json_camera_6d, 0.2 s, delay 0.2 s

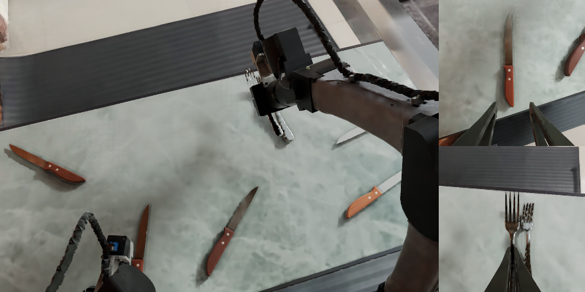R 102 -108 760, -20 -4 98, 93 -32 18, 7. L -155 258 574, 4 9 100, 100 2 -4, 52. Camera 701, 0 -45 -89
{"right": {"position": [0.102, -0.108, 0.760], "rotation": [-0.311, -0.946, -0.098, 0.929, -0.324, 0.177], "gripper": 0.007}, "left": {"position": [-0.155, 0.258, 0.574], "rotation": [0.027, -0.996, 0.090, 0.999, 0.023, -0.042], "gripper": 0.052}}

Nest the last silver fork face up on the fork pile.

{"right": {"position": [0.119, -0.108, 0.772], "rotation": [-0.301, -0.949, -0.096, 0.932, -0.314, 0.179], "gripper": 0.000}, "left": {"position": [-0.164, 0.267, 0.575], "rotation": [0.030, -0.992, 0.121, 1.000, 0.030, -0.008], "gripper": 0.052}}
